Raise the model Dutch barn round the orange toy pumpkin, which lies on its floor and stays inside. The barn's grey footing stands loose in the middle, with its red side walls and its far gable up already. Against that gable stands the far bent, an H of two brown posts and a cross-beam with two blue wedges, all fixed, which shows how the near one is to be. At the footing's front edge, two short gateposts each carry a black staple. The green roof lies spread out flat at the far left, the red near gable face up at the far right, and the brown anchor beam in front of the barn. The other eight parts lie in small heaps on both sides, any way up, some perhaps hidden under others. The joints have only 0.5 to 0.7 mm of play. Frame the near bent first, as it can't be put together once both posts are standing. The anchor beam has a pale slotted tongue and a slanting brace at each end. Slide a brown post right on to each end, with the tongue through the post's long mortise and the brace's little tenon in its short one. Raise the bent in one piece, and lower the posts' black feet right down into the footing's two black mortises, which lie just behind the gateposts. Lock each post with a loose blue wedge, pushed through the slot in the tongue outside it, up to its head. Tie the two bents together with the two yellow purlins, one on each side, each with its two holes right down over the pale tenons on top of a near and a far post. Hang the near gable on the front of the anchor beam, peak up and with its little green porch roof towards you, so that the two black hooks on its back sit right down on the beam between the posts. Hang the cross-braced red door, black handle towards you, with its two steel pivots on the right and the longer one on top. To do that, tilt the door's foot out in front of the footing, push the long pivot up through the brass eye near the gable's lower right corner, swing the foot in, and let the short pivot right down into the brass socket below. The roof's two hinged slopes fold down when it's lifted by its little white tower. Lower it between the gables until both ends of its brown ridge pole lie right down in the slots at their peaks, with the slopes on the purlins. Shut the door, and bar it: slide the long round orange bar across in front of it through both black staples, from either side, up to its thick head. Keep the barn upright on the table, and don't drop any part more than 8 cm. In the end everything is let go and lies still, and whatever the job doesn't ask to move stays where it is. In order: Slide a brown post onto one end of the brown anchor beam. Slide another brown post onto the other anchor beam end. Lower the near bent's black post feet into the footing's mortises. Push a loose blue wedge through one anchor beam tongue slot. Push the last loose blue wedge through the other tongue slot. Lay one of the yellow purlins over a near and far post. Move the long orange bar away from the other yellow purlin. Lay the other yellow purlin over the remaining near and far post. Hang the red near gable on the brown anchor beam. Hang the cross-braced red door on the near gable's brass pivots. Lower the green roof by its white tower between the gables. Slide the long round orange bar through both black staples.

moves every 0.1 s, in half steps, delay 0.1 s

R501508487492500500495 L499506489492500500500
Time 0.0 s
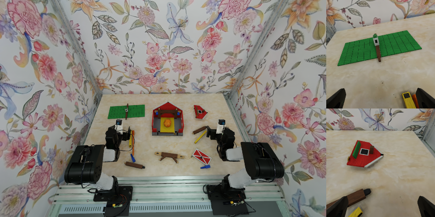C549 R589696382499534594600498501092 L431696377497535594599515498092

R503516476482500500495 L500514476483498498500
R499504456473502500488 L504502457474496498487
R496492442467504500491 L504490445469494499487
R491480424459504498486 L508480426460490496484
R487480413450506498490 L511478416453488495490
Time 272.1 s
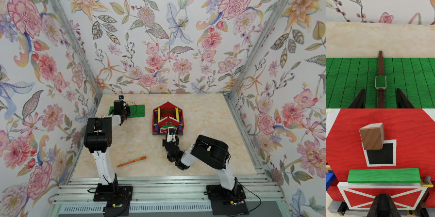C549 R510696371488513598599503511011 L426700422491556582599500511038

R497518494498498493490
R496514496498498496490
R497510497
R499508499
R499504499
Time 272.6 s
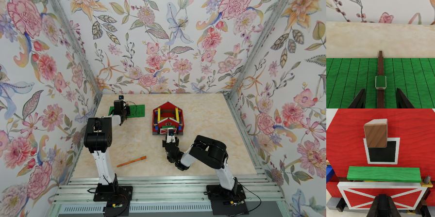C549 R509698371488513598599501512011 L426700422491556582599500511038

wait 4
R499504499
R497504500500498503490
R499508501
R502510504
R502510504
R503510503
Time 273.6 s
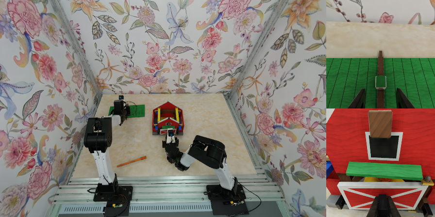C549 R509699371487513598599501513011 L426700422491556582599500511039

R503508503
R503506503
R503504503
R503504503
R503504503
R503504503
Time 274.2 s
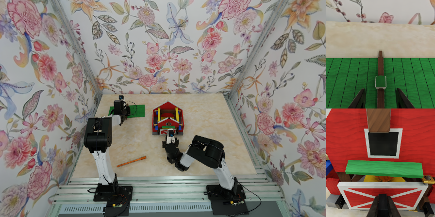C549 R509700371487512598599502513011 L426700422491556582599500511039

R503504503
R503504503
R501504501
hold
hold
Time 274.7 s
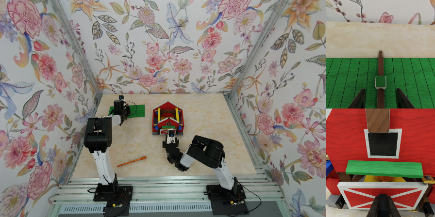C549 R509700371487512598599502513011 L426700422491556582599500511039

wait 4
R499500501499510499490 L496506507
R494496503499520499490 L494514513501500501500
R490494505499522501490 L494522519
R490492508499522501490 L496522526
R496496504499514501514 L497510527507500501500
R500500503500506500507 L497498533510500501500
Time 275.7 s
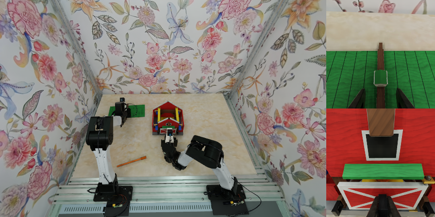C549 R509700372496513599600502504011 L426708422491560580599501511039

R500500500500502500514 L496488531510500501500
R499494501501502501507 L497484533510500501500
R498478496503504506509 L497484530510500501500
R497466492505504507500 L497488527510500501500
R499468477505506507500 L497490524510500501500
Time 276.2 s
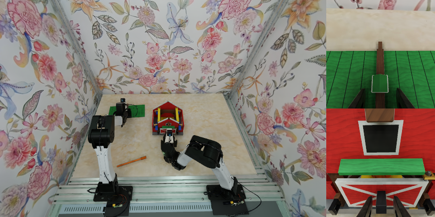C549 R509701372497514599600501503029 L426711424491559580599501511039

R502470462505506507500 L497490524508500500500
R502466453505506507500 L496488526508500500500
R502458453505506507500 L496486526508500500500
R501446463506506508500 L495482523508500500500
R501444472506506508500 L495480520507500501500
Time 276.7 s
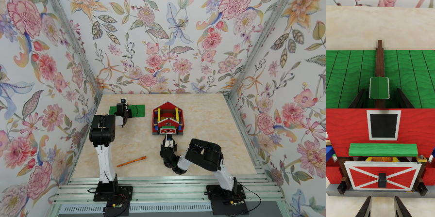C549 R509703364496515599600499504029 L426714425491559580599501511039

R503448479506506508500 L495480520507500501500
R503450481505506507500 L495478520507500501500
R502454483505504507500 L495480517507500501500
R501452484505504507500 L495482514507500501500
R501454484505504507500 L496486513507500501500
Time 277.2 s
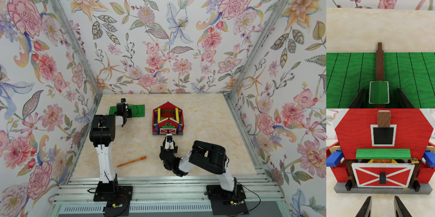C549 R509699361496515599600500504029 L426713427491558581599501511039

R502454486505506507500 L495490509
R502462489503506506500 L496494507
R504470493504506504500 L497496503
R504474496504504504500
R504472496504504504500
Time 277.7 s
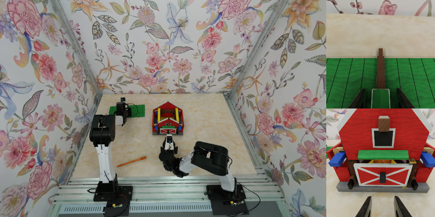C549 R509698359496515599600500504029 L426711428491556582599500511039

R503470497504504504500
R500468497505504507500
R500468497505504507500
R500468497505504507500
R500470497505504507500
R499476499503502506500
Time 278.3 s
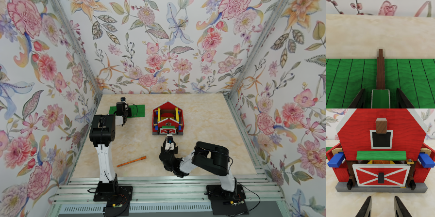C549 R509697359497514599600500503029 L426711428491556582599500511039

R499486499
R497494500
hold
hold
hold
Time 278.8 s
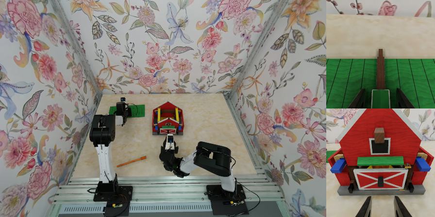C549 R510695359497513599600502502029 L426711428491556582599500511039

R496498502
hold
hold
hold
hold
L499500499499500499461
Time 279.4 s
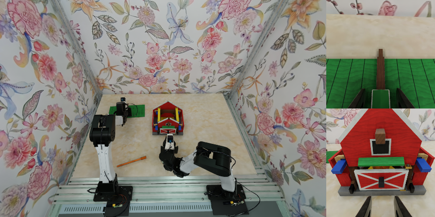C549 R509694359497513599600502502029 L426711428491556582599500511039

L499502499497500500461
L501502499499500499483
L501500499500500500483
L501500499500500500483
L501500499
L501502499
R497500500 L500502497497500500490
R496498499 L500504497
R496492504501492501500 L501488496
R498488509501486501500 L500470494
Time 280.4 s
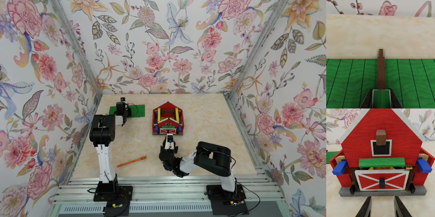C549 R509694359497513599600503503029 L426711428491556582599500511018

R503478506503474500500 L500454492
R510470501504466498500 L499436489494500500490
R518460498506458497500 L508410488
R518454495507450498500 L517386493499500501490
R522458490507446495500 L521374495503498500490
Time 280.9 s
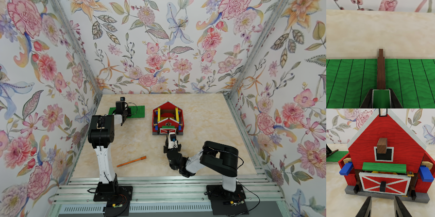C549 R511690359481513597598503519029 L426708425491561578599501511018

R521460486505444494500 L524372492504498501490
R516468482504446493500 L536380481
R512476478502446491500 L544386475
R506492478499454489500 L540398477503496500490
R507502474496456486500 L541394478504496498490
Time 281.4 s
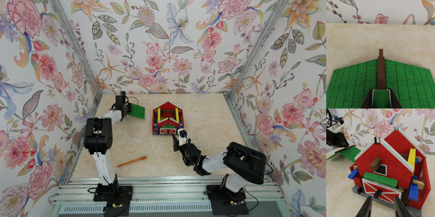C549 R518681358456510589590504544029 L431692422491563577600502510018

R509506473496456486500 L540390477506494500490
R513508474496458486500 L538388475506494500490
R516506474497458489500 L543382474508496500490
R514504472497456489500 L543378474511496499490
R516504471495456490500 L537378474511494499490
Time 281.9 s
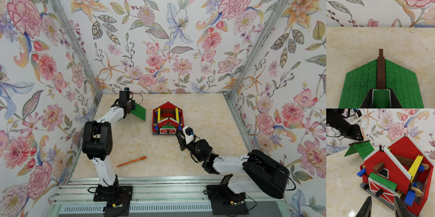C549 R523675357438510578579502562029 L440681417492565575600503508018

R517500472497458492500 L540374474511494499490
R518502471497460492500 L540372474514494499490
R518502474498462493500 L540376471514492499490
R519498479500468494500 L542380465513492498490
R518494486501474496500 L543382464511492499490
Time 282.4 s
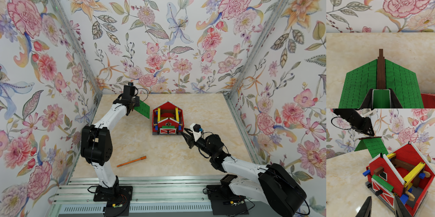C549 R529670356426509566567502575029 L450667413493565576600503507018

R517490491503480497500 L542386462511492499490
R513484498506486497500 L543388458511492499490
R511482502506492497500 L543390455511492499490
R510484507507494498500 L552392455512496495490
R509490505504498498500 L560388454514498494490
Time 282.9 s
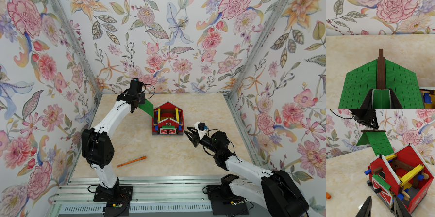C549 R534667357421509561562502579029 L460654408490565576600506508018

R506494505 L553390453514496494490
R502494504504500498500 L546394455512494495490
R502494504 L546402461515492495490
R502494504 L548412465515492495490
R503494503 L547432472514490496490
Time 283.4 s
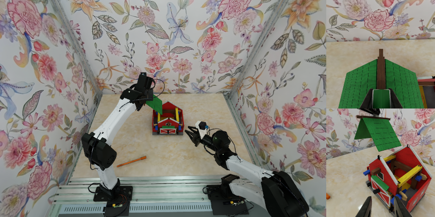C549 R534667357421509561562502579029 L474638401495561579600503504018

R503496503 L556458480512490495490
R502494504 L564480485514490494490
R503496503 L558492490511490494490
R501496501 L559504494511492494490
R501496501 L557514500512490492490
